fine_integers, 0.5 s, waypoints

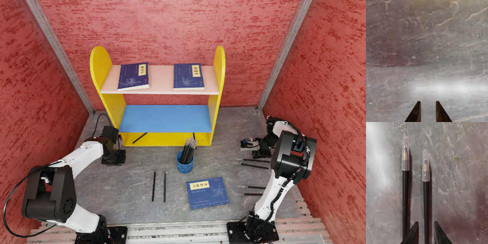R 334 -411 50, 1 21 -98, 99 -14 -2, 19. L 309 283 74, 23 0 -97, 0 -100 0, 19. Camera -125 -22 855, 66 -2 -75, -3 -100 0
33355,-41142,5037,-22503,-19553,-2211,1890,30891,28342,7443,-31191,37,-3660,1859

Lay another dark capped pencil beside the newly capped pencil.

33214,-41443,925,-22487,-19640,-2175,1910,30884,28342,7429,-31192,39,-3655,2028
